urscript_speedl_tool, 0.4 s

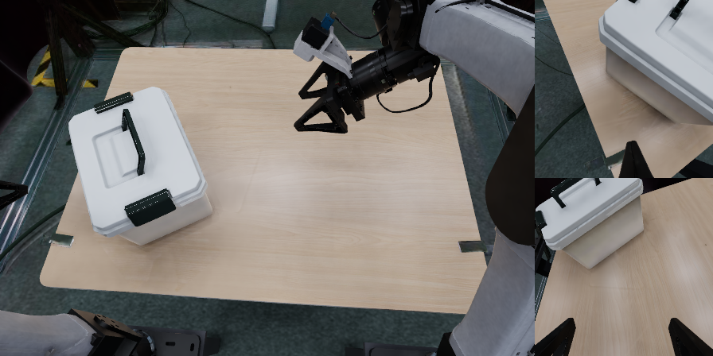R 46 428 338, -82 57 -4, 14 27 95, 86. L -403 439 200, 46 72 52, 86 -21 -47, 0. Camera 584, -3 90 44, 100 4 0

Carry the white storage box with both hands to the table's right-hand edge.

speedl(in_tool([-0.001, 0.033, 0.115, 0.29, 0.14, -0.33]), a=5) # right
rq_move(25) # right
speedl(in_tool([-0.046, -0.003, 0.057, -0.15, 0.13, 0.11]), a=5) # left
rq_move(255) # left
